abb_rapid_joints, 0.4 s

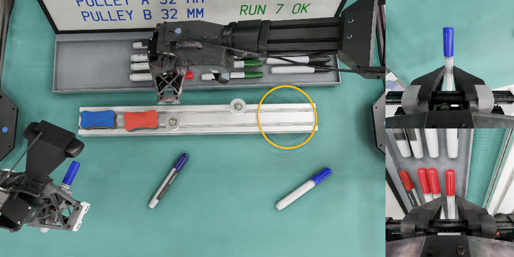R joints -11 41 -17 -6 59 170, 121 61 26, 12 10 -99, -99 -2 -12, 23. L joints -34 -7 44 0 54 -100, -142 254 81, 1 2 -100, -39 -92 -2, 13. Camera -130 1 681, 20 0 -98, 0 -100 -1
T_ROB_R: MoveAbsJ [-11.2,40.8,-17.1,-6.2,59.1,170.3], vmax, fine, tool0;
T_ROB_R: g_MoveTo 22.6;
T_ROB_L: MoveAbsJ [-33.6,-7.2,44.0,-0.1,54.1,-100.2], vmax, fine, tool0;
T_ROB_L: g_MoveTo 13.0;

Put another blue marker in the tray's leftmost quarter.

T_ROB_R: MoveAbsJ [-11.0,37.7,-16.8,-5.9,62.2,170.5], vmax, fine, tool0;
T_ROB_R: g_MoveTo 24.3;
T_ROB_L: g_MoveTo 0.0;
